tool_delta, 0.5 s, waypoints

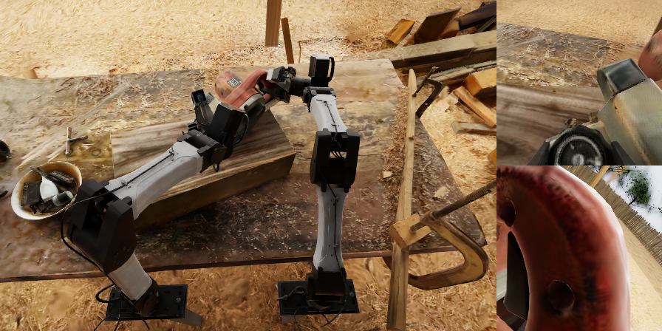R 48 614 724, -90 16 40, 24 -58 78, 50. L -140 600 533, -38 44 81, 91 3 41, 51. Camera 826, -1 84 54, 100 1 0

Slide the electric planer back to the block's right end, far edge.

R477521473489490502460 L498530513487498500494
